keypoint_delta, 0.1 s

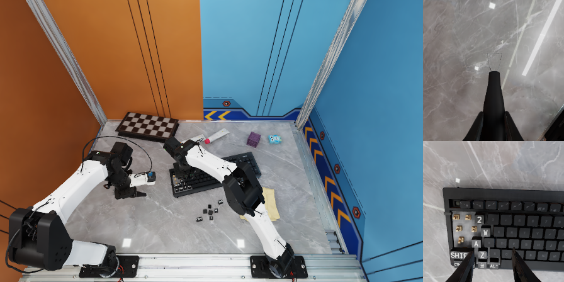R -109 815 478, -8 97 23, 96 1 28, 44. L -308 764 361, 9 100 4, 28 1 -96, 23. Camera 885, 0 77 64, 100 0 0

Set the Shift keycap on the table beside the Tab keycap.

R476493482501501500511499498 L498494494496500521511501477
